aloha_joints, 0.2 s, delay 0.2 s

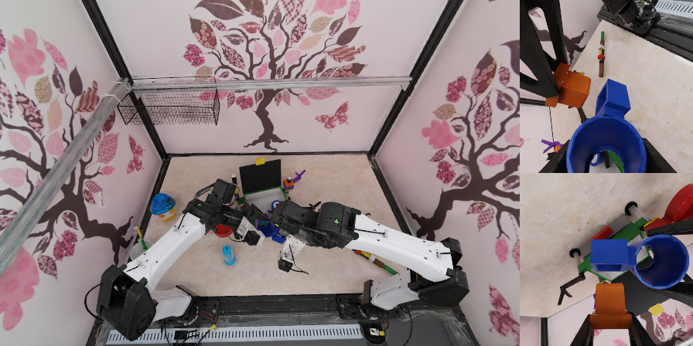R joints 68 84 91 -73 24 -96, 182 -36 266, 52 17 -84, 27 90 35, 33. L joints -30 74 60 -40 50 99, 202 44 223, -5 -85 -52, -58 45 -68, 57. Camera -125 60 888, 64 -1 -77, -3 -100 -1
[-0.518, 1.285, 1.042, -0.702, 0.880, 1.736, 0.61, 1.195, 1.475, 1.593, -1.282, 0.426, -1.672, 0.35]

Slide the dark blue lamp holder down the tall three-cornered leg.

[-0.518, 1.285, 1.043, -0.702, 0.880, 1.736, 0.17, 1.189, 1.428, 1.535, -1.223, 0.396, -1.702, 0.00]
